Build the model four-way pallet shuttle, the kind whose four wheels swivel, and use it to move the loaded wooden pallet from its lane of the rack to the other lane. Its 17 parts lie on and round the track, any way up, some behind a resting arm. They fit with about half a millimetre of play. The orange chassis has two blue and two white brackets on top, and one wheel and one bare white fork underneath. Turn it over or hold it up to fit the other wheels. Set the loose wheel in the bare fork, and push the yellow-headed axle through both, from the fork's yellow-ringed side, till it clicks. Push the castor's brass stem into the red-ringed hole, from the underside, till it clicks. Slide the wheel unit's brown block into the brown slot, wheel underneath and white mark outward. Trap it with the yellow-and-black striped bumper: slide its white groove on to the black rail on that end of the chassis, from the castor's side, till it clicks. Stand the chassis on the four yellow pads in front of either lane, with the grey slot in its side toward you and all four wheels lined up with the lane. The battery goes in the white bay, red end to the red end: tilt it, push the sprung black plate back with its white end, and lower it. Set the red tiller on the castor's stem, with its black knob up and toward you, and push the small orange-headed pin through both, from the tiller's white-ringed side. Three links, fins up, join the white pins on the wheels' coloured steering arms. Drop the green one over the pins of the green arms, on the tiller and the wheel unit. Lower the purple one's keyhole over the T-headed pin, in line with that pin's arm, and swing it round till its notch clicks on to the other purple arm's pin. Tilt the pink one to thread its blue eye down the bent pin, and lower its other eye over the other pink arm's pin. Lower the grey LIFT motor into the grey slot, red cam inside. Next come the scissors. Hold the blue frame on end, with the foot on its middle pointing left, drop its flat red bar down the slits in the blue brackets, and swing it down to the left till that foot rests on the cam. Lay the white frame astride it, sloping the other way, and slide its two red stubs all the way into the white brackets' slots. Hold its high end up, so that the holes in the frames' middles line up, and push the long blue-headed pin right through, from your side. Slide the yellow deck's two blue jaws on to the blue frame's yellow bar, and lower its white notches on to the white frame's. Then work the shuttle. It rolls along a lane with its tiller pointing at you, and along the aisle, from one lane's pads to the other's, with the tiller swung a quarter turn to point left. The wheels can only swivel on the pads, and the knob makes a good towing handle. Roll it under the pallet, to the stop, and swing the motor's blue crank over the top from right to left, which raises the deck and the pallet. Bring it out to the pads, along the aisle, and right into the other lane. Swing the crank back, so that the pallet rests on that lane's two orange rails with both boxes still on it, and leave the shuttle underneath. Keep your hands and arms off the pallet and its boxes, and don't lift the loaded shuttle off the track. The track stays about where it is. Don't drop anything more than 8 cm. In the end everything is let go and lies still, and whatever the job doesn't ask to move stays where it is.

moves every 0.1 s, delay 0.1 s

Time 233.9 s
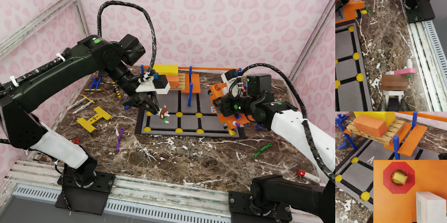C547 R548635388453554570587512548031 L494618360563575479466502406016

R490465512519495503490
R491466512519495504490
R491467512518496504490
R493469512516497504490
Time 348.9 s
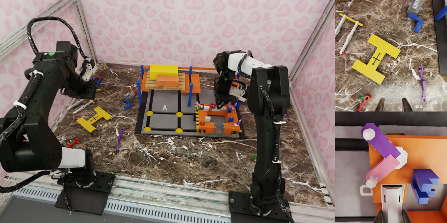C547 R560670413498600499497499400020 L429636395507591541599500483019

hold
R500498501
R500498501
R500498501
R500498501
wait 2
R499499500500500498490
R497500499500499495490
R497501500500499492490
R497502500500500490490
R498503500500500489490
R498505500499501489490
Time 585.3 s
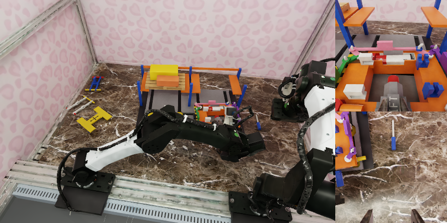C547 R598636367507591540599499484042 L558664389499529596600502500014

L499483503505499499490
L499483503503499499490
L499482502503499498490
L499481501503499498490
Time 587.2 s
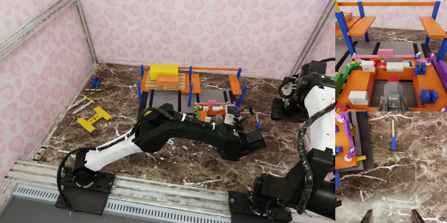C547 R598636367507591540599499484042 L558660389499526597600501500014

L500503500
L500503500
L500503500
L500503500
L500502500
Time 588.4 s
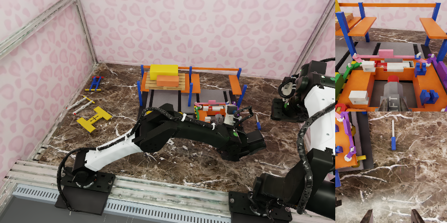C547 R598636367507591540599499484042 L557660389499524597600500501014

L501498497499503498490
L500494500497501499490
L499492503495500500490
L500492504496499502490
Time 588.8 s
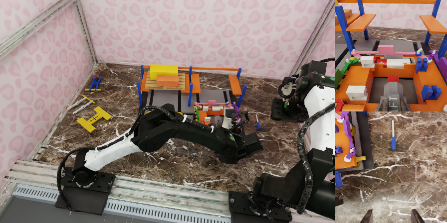C547 R598636367507591540599499484042 L557663389501524597600500500014

L502493503497498503490
L503498500499498503490
L503508496500498504490
L498517494501499505490
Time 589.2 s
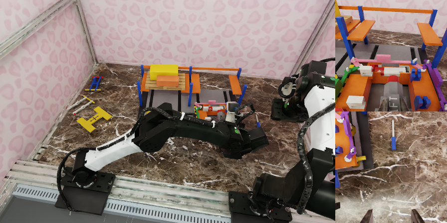C547 R598636367507591540599499484042 L559656389500525597600497501014

L496519495501499504490
L494515498500500504490
L495512501498501504490
L496509501498502503490
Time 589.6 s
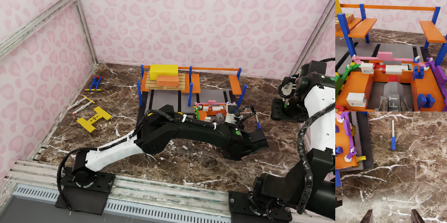C547 R598636367507591540599499484042 L558658390498523597600497503014

L497509500496502504490
L499509498496503505490
L500509498496503506490
L499509499496502506490
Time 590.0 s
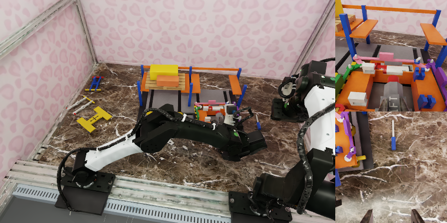C547 R598636367507591540599499484042 L558658390498522598600496503014

L499509499496502505490
L499509498496502505490
L500508498496502505490
L500508498496502504490
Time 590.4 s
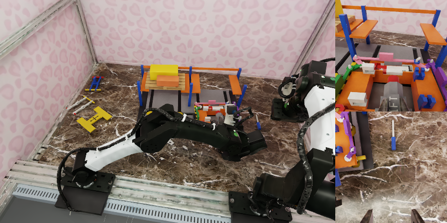C547 R598636367507591540599499484042 L558658390498522598600496503014

L500508499496502504490
L500508499497502503490
L499508499498501503490
L499507499
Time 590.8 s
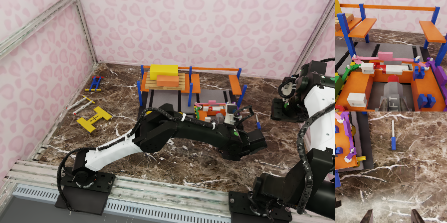C547 R598636367507591540599499484042 L558658389499524597600498501014

L499507499
L499507500
L500508497499501502490
L502508494500502503490
L502508494501503502490
L501508495502504501490
L500508495500504499490
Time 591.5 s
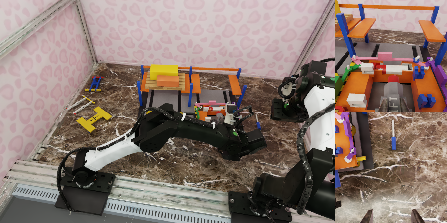C547 R598636367507591540599499484042 L558658389500524597600498500014

L499508497499503498490
L499508501496501499490
L498508503495499501490
L499508504496497504490
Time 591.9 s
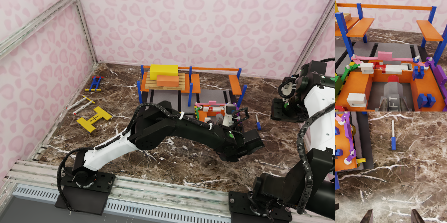C547 R598636367507591540599499484042 L557658388503525597600497498014

L501508503498495505490
L502509501503494503490
L502509497506495501490
L500509497507496499490
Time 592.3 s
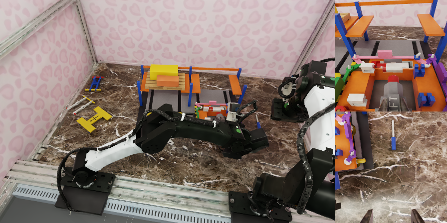C547 R598636367507591540599499484042 L559658389499529596600505500014

L499510497507496497490
L499509496507497494490
L498509499505499495490
L497509503502501497490
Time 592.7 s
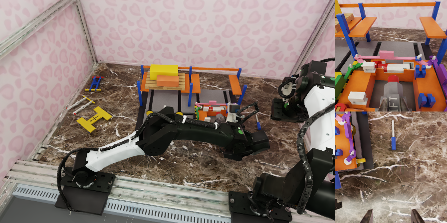C547 R598636367507591540599499484042 L558658388497525597600502502014

L498509504
L501509503
L502509503
L501509503
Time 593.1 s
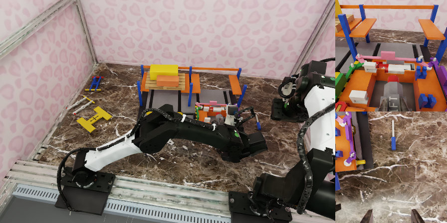C547 R598636367507591540599499484042 L558658388499524597600501500014

L500509503
L500509503
L500509503
L500509502
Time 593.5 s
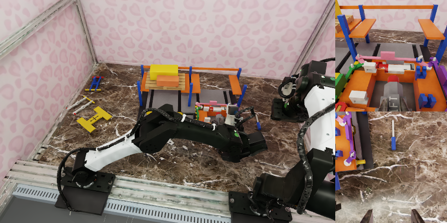C547 R598636367507591540599499484042 L558658388500524597600501500014

L500509502
L500509501
L500509501
L499506499499504499490
L498504497499508499490
L500501497498507500490
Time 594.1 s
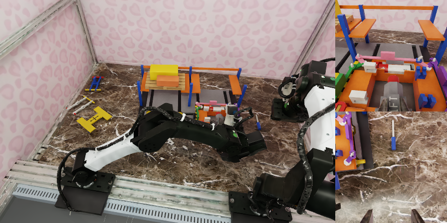C547 R598636367507591540599499484042 L557658388501524597600499499014

L505498498499505501490
L507491499
L505483500503500496490
L504480500504499494490
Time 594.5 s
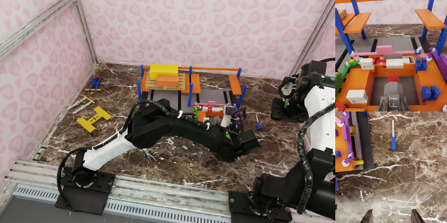C547 R598636367507591540599499484042 L556661388505529596600506493014

L504478499504499494490
L504475499504498493490
L504473499504498493490
L504473499504498493490
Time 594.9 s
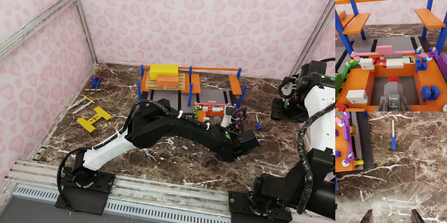C547 R598636367507591540599499484042 L556661388506529596599507492014

L504473499504498493490
L504473499504498493490
L504473499504498493490
L504473499504498493490
L504474499504498493490
L503475499504498492490
L503476499504498492490
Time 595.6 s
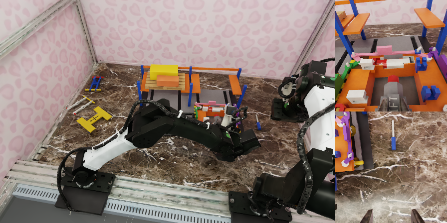C547 R598636367507591540599499484042 L556661388505530595599508492014

L503477499504498492490
L503477499504498492490
L502478500504498493490
L501482501504498494490
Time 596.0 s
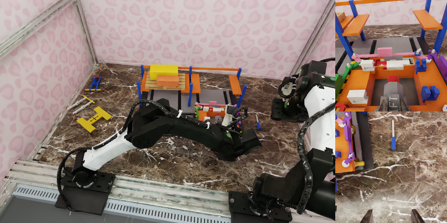C547 R598636367507591540599499484042 L557658388506528596600506492014

L500492502502498496490
L498511503
L497525502498501507490
L497527502497501507490
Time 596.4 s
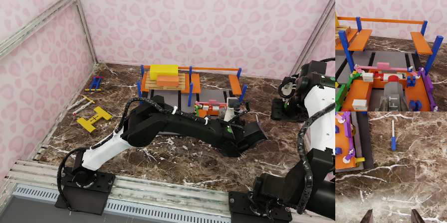C547 R598636367507591540599499484042 L558648387507523597600495494014

L497527502497501507490
L498525501497501507490
L499523499497501506490
L499518499497502505490
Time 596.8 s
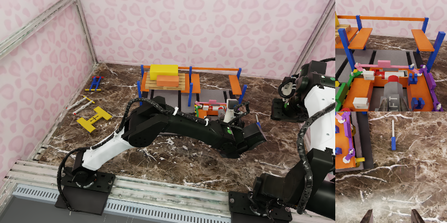C547 R598636367507591540599499484042 L557651387506523597600498494014

L500510500498501502490
hold
L502497501
L501496501
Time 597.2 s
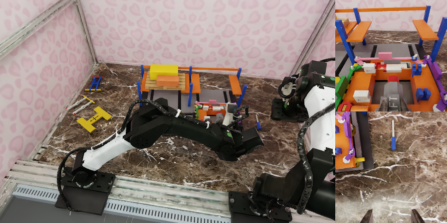C547 R598636367507591540599499484042 L557655387506526596600502493014

L501496501
L500497503
L498498506
L498498505500499500490
L498498505
L499496504
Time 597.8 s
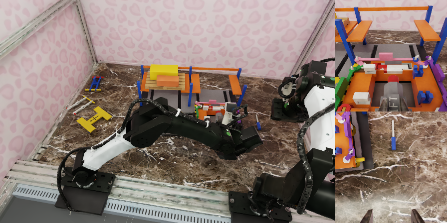C547 R598636367507591540599499484042 L556656388505526596600502494014

L500495503500500499490
L500494504
L500493504
L500493504
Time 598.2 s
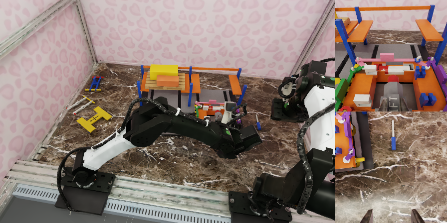C547 R598636367507591540599499484042 L556656389505526596600502495014

L500493503
L500493501
L500493500
L500493500
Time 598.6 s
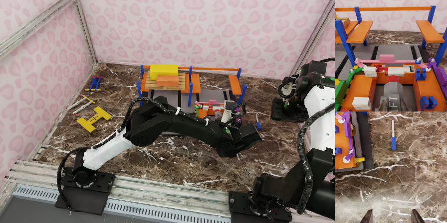C547 R598636367507591540599499484042 L556656390505526596600501495014

L500493500
L500493500
L500492500
L500492500
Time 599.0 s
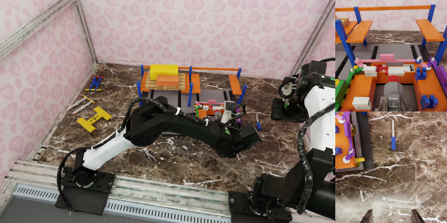C547 R598636367507591540599499484042 L556656390505526596600503494014

L500491500
L499492500
L500493500
L500496500
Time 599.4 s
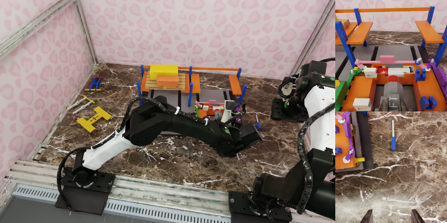C547 R598636367507591540599499484042 L556655390505526596600502494014

hold
hold
hold
L502502497501501500490
L503502494
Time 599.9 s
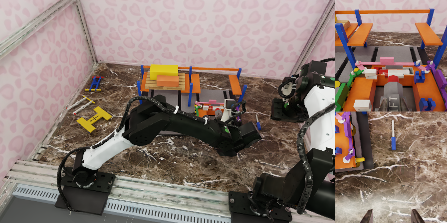C547 R598636367507591540599499484042 L556654390505526596600501494014

L503503494
L501503497
L501505497
L501506497
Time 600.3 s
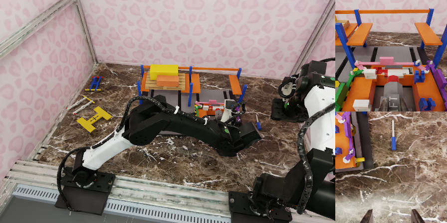C547 R598636367507591540599499484042 L556654390506526596600501494014

L501508497
L500510497
L500512497
L500511497
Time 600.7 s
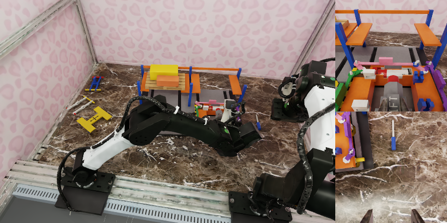C547 R598636367507591540599499484042 L556654390506526596600500494014

L501510497
L501510497
L500510497
L500510497
L500510497
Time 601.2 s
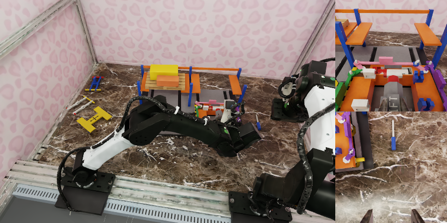C547 R598636367507591540599499484042 L556655390506525597600499494014

L500510497
L500509497
L500509498
L500508499
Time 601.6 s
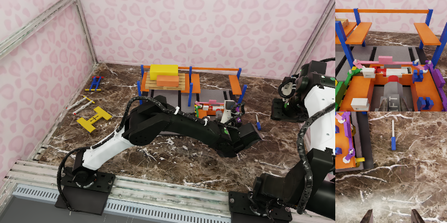C547 R598636367507591540599499484042 L557655390507525596600499494014

L499508500
L499505501
hold
L499498501
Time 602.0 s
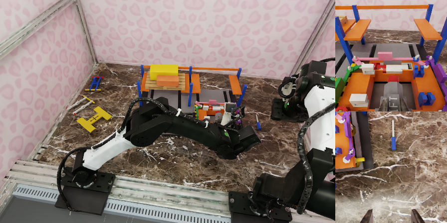C547 R598636367507591540599499484042 L557657390506526596600501493014

L499498500
L499498501
L499498500
L499498500
L499498500
hold
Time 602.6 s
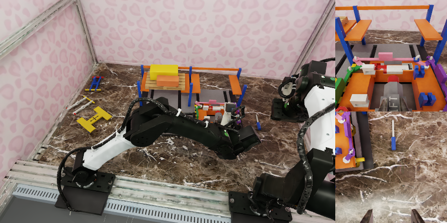C547 R598636367507591540599499484042 L557657390506525597600501494014

L500499500
L499500500
L499501501
hold
L500501501
L500501501
hold
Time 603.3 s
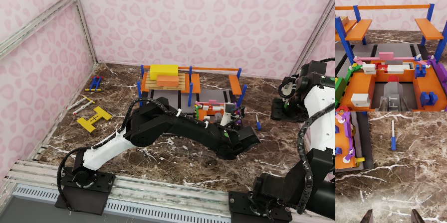C547 R598636367507591540599499484042 L556658390506525597600502494014

L500502501
L501502501
L501502501
L501502501
L501502501
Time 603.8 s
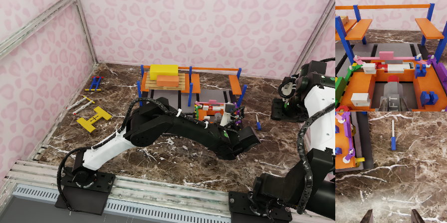C547 R598636367507591540599499484042 L556658390506525597600502494014

L501502501
L501502501
L500502501
L500502501
L500502501
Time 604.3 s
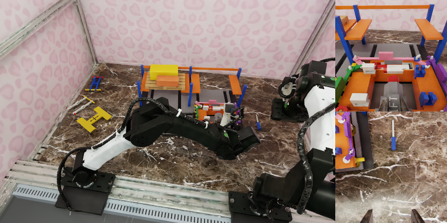C547 R598636367507591540599499484042 L556658390506525597600501494014

hold
hold
L500502500
hold
L500502500
